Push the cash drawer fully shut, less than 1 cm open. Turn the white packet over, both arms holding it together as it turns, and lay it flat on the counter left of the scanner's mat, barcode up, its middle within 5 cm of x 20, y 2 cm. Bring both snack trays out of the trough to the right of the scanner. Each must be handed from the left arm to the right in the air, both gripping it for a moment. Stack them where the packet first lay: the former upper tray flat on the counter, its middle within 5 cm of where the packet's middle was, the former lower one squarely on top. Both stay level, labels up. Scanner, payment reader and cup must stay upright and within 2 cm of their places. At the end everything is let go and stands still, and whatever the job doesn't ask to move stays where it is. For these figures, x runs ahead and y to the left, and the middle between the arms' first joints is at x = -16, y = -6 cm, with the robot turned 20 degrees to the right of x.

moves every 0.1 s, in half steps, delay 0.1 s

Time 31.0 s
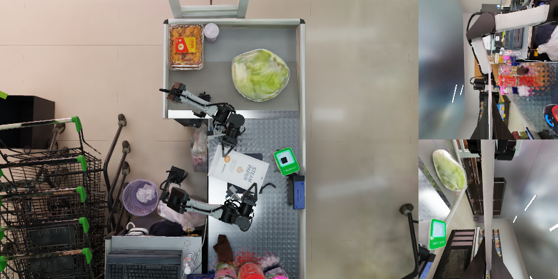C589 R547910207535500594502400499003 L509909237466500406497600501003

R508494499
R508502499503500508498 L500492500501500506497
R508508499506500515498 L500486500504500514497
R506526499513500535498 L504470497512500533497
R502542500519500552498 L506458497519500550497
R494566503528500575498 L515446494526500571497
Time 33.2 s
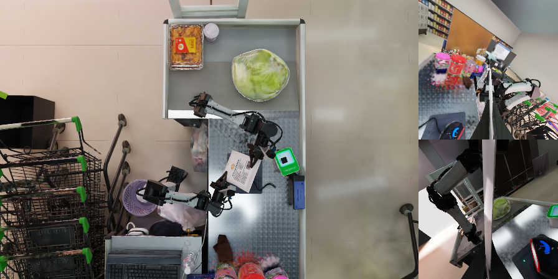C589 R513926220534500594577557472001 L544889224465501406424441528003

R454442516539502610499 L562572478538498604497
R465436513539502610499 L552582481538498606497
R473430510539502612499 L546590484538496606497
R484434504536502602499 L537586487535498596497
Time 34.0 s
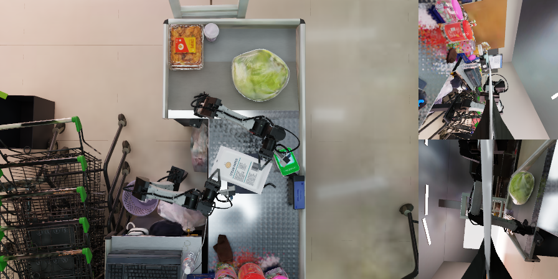C589 R504910223532500595509600497001 L553906222466501406492400502003

R504490497509504525499 L505528491507500521497
R504494497506504517499 L505516493504500514498
R504494497504504514499 L503516494504500512497
R504496497504504514499 L503518494504500512497
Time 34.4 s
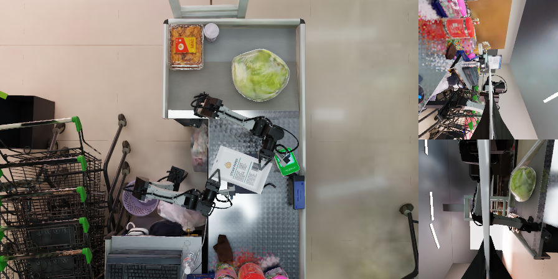C589 R505909223533500595504600499001 L553907222466501406496400501002

R502496498504504514499 L503520494504500512498
R504498497504504512499 L503520494504500512498
R504498497504504512499 L503520494504500512498
R504498497504504512499 L503520494504500512498
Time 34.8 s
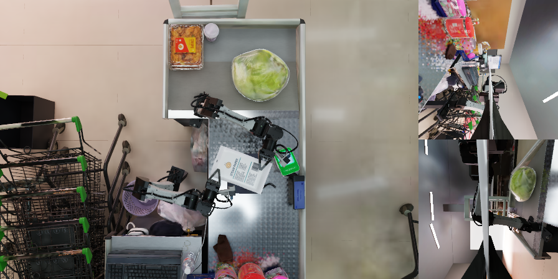C589 R505909223533500595503600499001 L553907222466500406497400501002

R502498498504504512499 L503520494504500512498
R504498497504504512499 L503520494506500511498
R504498497504504512499 L503520494506500511498
R502498498504504512499 L503520494506500511498
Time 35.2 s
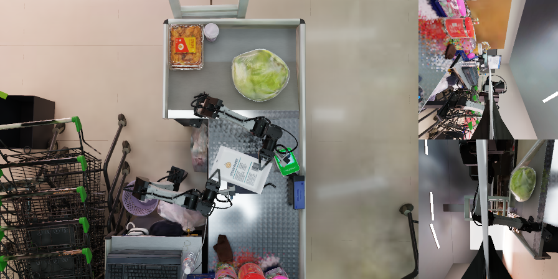C589 R505909223533500595503600499001 L553907222466500406497400501002

R504498497504504512499 L503518494503500510498
R504498497503504510499 L503516494503500508498
R504498497503504510499 L503514494503500508498
R504498497503504510499 L503514494503500508498
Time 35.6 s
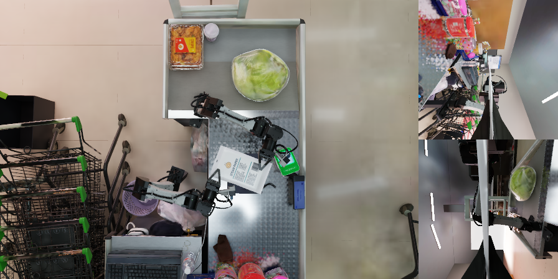C589 R505909223533500595502600500002 L553908222466500406499400500002

R502498498503504510499 L503514494503500508498
R504498497503504510499 L503514494503500508498
R504498497503504510499 L503514494503500508498
R504498497503504510499 L503514494503500508498
R504498497503504510499 L503512494503500508498
R502498498503504510499 L505512495503500506498
R502498498501504508499 L506510497
R502498498501502506499 L504508497
L502506498
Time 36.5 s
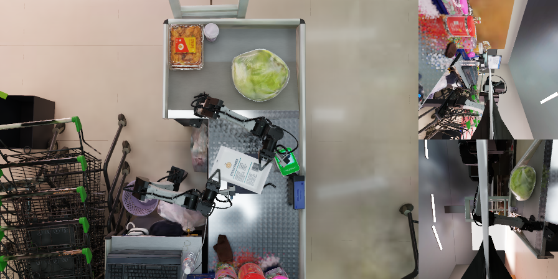C589 R505909223533500594499600500002 L554909221465501406501400499002

L502504498
L504502497
L504502497
hold
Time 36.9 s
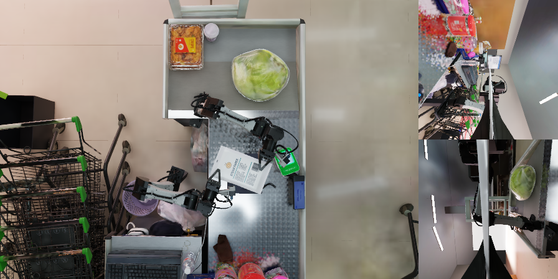C589 R505908223533500594498600500001 L554909221465501406502400499002

hold
hold
hold
hold
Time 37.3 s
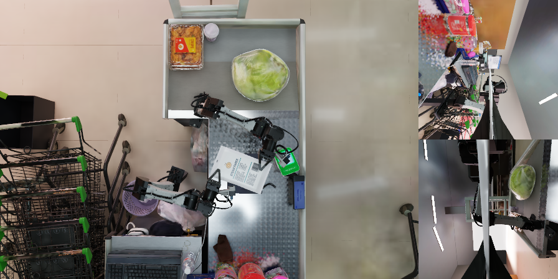C589 R505909223533500594497600501001 L554910221465501406503400498002

hold
L502496500
L502496500
L502496500
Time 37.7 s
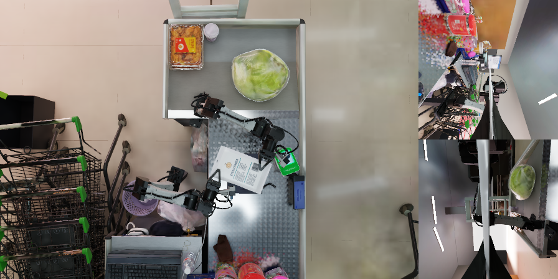C589 R505909223533500594497600501001 L554910221465501406503400498002

L500496500500498498540
L500494500500498498540
L500496500500498498534
R500496500 L500498500500498498509
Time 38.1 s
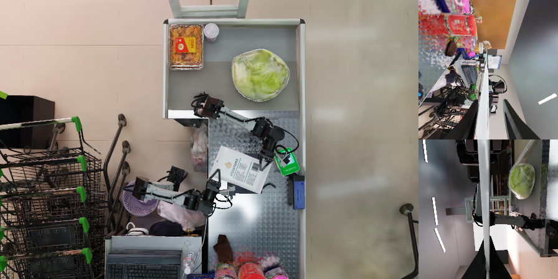C589 R505909223533501594495600501001 L554909221465501406503400498045

R500496500 L500500500498498498505
R500496500
R500496500
R500496500
